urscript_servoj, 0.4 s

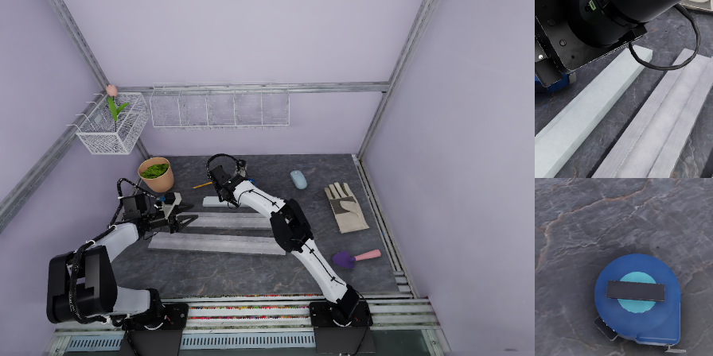R joints 46 144 130 -47 39 50, 483 42 92, 71 -16 -69, -26 -97 -3, 80. L joints 13 80 38 -7 69 46, 311 209 159, 43 -86 -26, -89 -45 3, 52. Camera -123 -58 877, 63 -1 -77, -1 -100 0
servoj([0.8010, 2.5122, 2.2656, -0.8126, 0.6753, 0.8802]) # right
rq_move(37) # right
servoj([0.2210, 1.3983, 0.6596, -0.1199, 1.2071, 0.8104]) # left
rq_move(114) # left

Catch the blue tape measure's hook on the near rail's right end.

servoj([0.8043, 2.5282, 2.2802, -0.8451, 0.7061, 0.8947]) # right
rq_move(39) # right
servoj([0.1647, 1.5365, 0.8318, -0.5867, 1.3077, 1.2692]) # left
